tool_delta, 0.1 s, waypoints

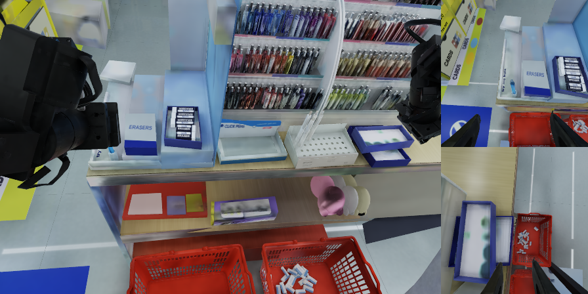R 522 408 430, 55 83 10, 21 -2 -98, 30. L -186 328 315, -10 63 77, 99 -1 14, 75. Camera 553, 8 76 65, 99 -11 0

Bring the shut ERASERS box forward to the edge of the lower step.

R500499500499500499501 L491456485498499504499
